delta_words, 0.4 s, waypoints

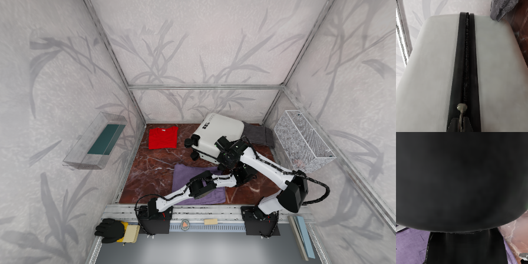R 153 722 359, -7 97 24, 84 19 -50, 43. L 281 773 456, -3 3 100, 2 100 -2, 3. Camera 892, -1 77 64, 100 1 0

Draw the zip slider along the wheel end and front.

R left 6 down 6 near 12 tipnear 3 ccw 5 tipleft 1 close 43 L right 8 down 13 away 23 tipnear 1 cw 5 tipleft 1 close 3
